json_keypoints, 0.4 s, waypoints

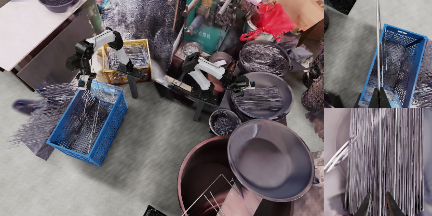R 52 -550 524, 26 -59 -77, -92 -40 -1, 24. L -394 341 706, -47 -18 -87, -38 92 2, 4. Camera -847 -319 1762, 42 17 -89, 38 -92 0
{"right": {"points": [20.6, -479.4, 615.6, 72.4, -541.0, 523.9, 32.3, -558.5, 523.5]}, "left": {"points": [-338.0, 362.5, 809.4, -398.8, 352.1, 705.8, -389.5, 329.7, 705.4]}}

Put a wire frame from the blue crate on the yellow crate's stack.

{"right": {"points": [27.1, -495.4, 590.6, 77.2, -559.8, 499.9, 36.4, -576.9, 500.4]}, "left": {"points": [-337.8, 362.7, 809.3, -397.9, 350.1, 705.7, -390.2, 331.7, 705.4]}}
